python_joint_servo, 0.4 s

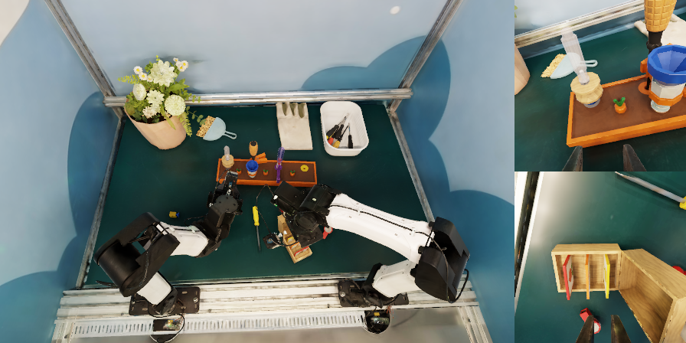R joints 54 86 64 -64 1 -60, 162 -92 117, 5 3 -100, 92 39 6, 16. L joints -43 94 24 46 -34 -1, 336 119 101, 94 -11 -33, -19 -96 -21, 30. Camera -88 44 935, 49 -2 -87, -3 -100 1
right.servo_j([0.935, 1.502, 1.122, -1.116, 0.009, -1.047])
right.gripper.move(0.016)
left.servo_j([-0.747, 1.644, 0.425, 0.810, -0.593, -0.022])
left.gripper.move(0.030)

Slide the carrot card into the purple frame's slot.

right.servo_j([0.935, 1.523, 1.092, -1.129, -0.015, -1.048])
right.gripper.move(0.015)
left.gripper.move(0.032)
